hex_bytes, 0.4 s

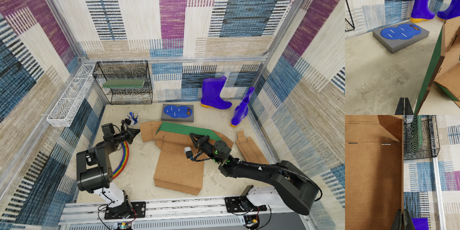R 101 688 417, -66 8 75, 2 -99 13, 3. L -219 762 497, 70 34 62, 69 -13 -71, 0. Camera 878, -1 77 63, 100 1 0

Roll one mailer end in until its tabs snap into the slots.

800800800800800800FFF7FF7FA800804802809FFF
